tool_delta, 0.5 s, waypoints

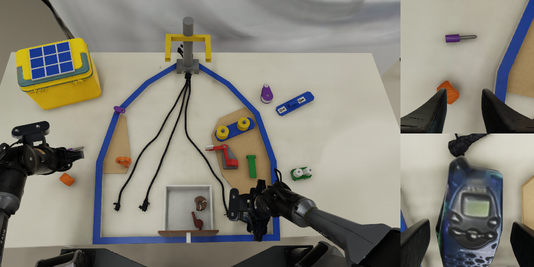R 197 830 132, 0 100 0, 18 0 98, 72. L -342 706 246, -8 93 35, 97 0 23, 30. Camera 857, 4 90 42, 100 -5 0

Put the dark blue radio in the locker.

R499499503501499500471 L500500500500500499500
